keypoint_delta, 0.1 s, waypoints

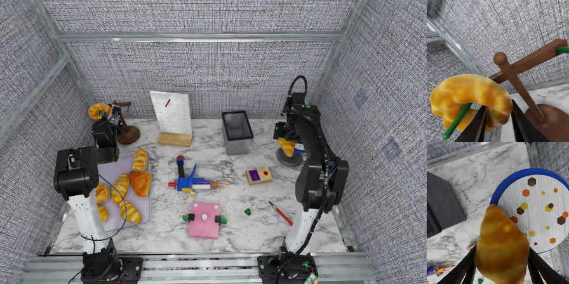R 310 696 580, 13 93 35, 96 -3 -27, 72. L -483 701 723, -29 3 96, 78 58 23, 35. Camera 878, 0 78 63, 100 0 0

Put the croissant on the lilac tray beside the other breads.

R439490474534489507455496532 L500500500508505503492492498
